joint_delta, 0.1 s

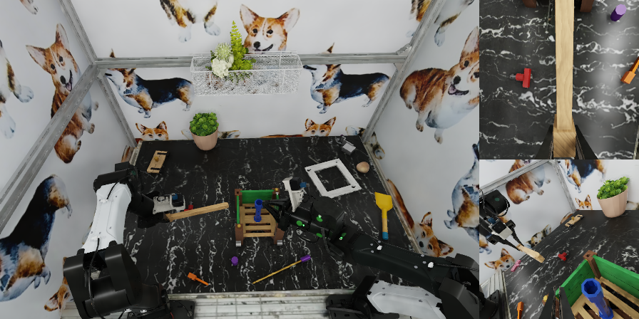R joints 41 65 28 29 -15 26, 251 -25 224, 54 83 -15, 70 -54 -46, 4. L joints 15 82 69 -76 25 98, 247 295 164, 11 -39 -91, -99 -12 -7, 18. Camera -130 61 891, 64 -1 -76, -3 -100 -1

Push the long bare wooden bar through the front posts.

R406463449481328374496 L461497431539416517482
